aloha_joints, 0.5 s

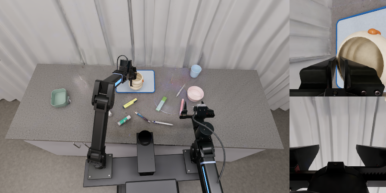R joints 0 3 1 -2 1 1, 246 -254 305, 100 -2 -9, 3 100 2, 85. L joints -15 140 101 -6 12 -99, 583 48 149, 59 -39 -70, -75 4 -66, 7. Camera -148 28 1116, 49 -3 -87, -6 -100 0
[-0.271, 2.446, 1.762, -0.106, 0.211, -1.733, 0.08, -0.002, 0.054, 0.011, -0.029, 0.025, 0.021, 1.00]

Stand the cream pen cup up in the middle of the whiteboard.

[-0.223, 2.754, 2.269, -0.304, 0.211, -1.908, 0.00, -0.002, 0.054, 0.011, -0.029, 0.025, 0.021, 1.00]
